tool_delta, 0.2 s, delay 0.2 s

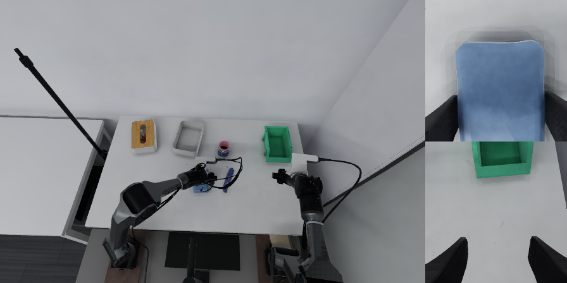R 302 799 351, 8 85 52, 99 -1 -14, 51. L -39 987 409, -1 95 31, 100 0 1, 71. Camera 1006, 1 85 53, 100 -2 0

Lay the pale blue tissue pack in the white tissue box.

R500500500500500500499 L507501478499500499460
